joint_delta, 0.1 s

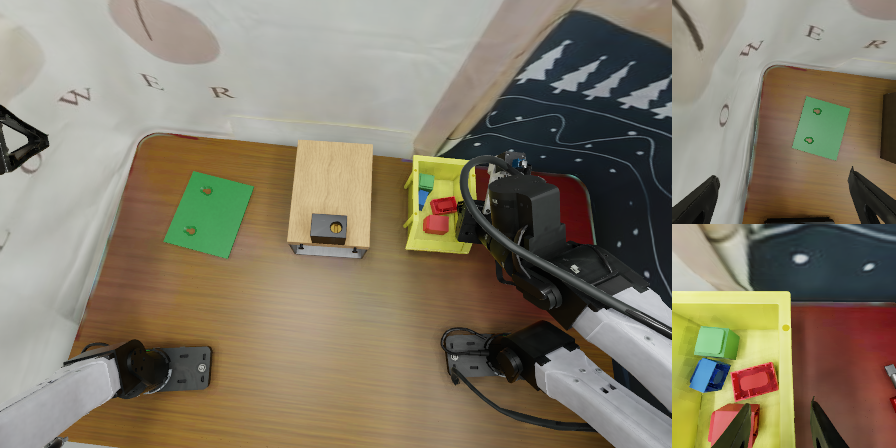R joints 20 57 26 -23 18 22, 258 -270 85, 64 -9 -76, -14 -99 1, 40. L joints 12 77 99 -85 6 11, 271 350 316, 48 0 -88, -1 -100 0, 92. Camera 85 -3 609, 27 -3 -96, -4 -100 2

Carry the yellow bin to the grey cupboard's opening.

R481531493530478478499
